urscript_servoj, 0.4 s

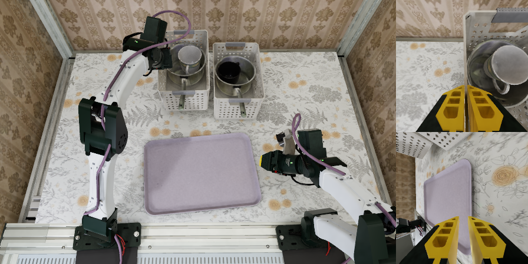R joints 4 61 23 -20 -35 21, 216 -180 66, 34 63 -70, 7 -76 -64, 15. L joints -20 127 122 -49 -7 -16, 550 161 170, 59 -4 -81, 1 -100 6, 3. Camera -161 28 956, 48 0 -88, 0 -100 0
servoj([0.0691, 1.0689, 0.3938, -0.3424, -0.6136, 0.3701]) # right
rq_move(215) # right
servoj([-0.3527, 2.2132, 2.1255, -0.8507, -0.1285, -0.2816]) # left
rq_move(247) # left

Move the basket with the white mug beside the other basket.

servoj([-0.3796, 2.2561, 2.0786, -0.8130, -0.1251, -0.2984]) # left
rq_move(255) # left
